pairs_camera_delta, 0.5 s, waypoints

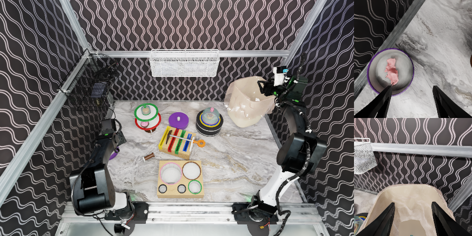R 471 -197 849, -25 -62 74, 97 -21 15, 61. L -350 132 887, -30 17 94, 84 -41 34, 68. Camera 870, -1 -63 -77

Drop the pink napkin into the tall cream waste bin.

R: position x=+1 y=+0 z=+4 rotation rx=-0.3 ry=+0.0 rz=+0.1 grip=+1 | L: position x=-54 y=+33 z=+3 rotation rx=-14.0 ry=+1.1 rz=-19.0 grip=-4
